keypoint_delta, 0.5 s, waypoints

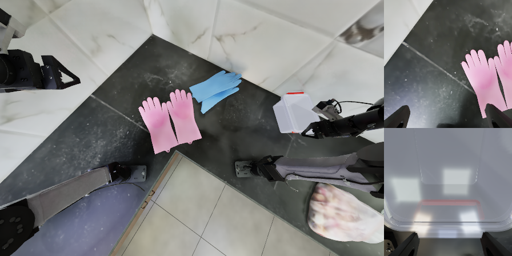R 554 461 114, 0 100 0, 100 0 7, 76. L -360 248 203, -2 88 47, 100 -2 7, 92. Camera 566, 2 96 28, 100 -2 0

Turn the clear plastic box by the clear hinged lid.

R537499508526499463472501533 L500500500
